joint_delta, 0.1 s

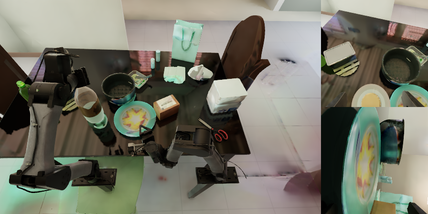R joints 75 121 39 66 46 -78, 222 77 53, 86 46 -21, 19 9 98, 86. L joints -5 68 97 -62 -16 -13, 310 334 399, 82 22 -54, 27 -96 2, 69. Camera -193 4 897, 57 -3 -82, -2 -100 2

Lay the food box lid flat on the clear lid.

R540443438478538527501 L573489491533554593501
